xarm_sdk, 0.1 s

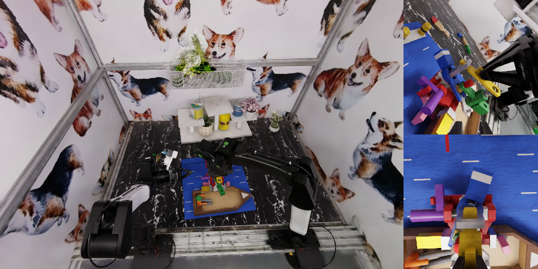R 249 -3 159, 27 -1 -96, 7 -100 3, 7. L 249 132 166, 22 -96 -16, -55 -25 79, 17. Camera -145 74 863, 66 -1 -75, -3 -100 -2
right.set_servo_cartesian([249.1, -2.9, 158.6, 178.4, -15.6, 4.6])
right.set_gripper_position(67)
left.set_servo_cartesian([248.6, 132.4, 165.8, 101.3, -35.8, 6.1])
left.set_gripper_position(156)

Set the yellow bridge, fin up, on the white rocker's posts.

right.set_servo_cartesian([248.5, -2.2, 158.5, 179.0, -16.9, 4.5])
right.set_gripper_position(0)
left.set_servo_cartesian([248.4, 132.3, 165.6, 101.2, -35.8, 6.0])
left.set_gripper_position(151)
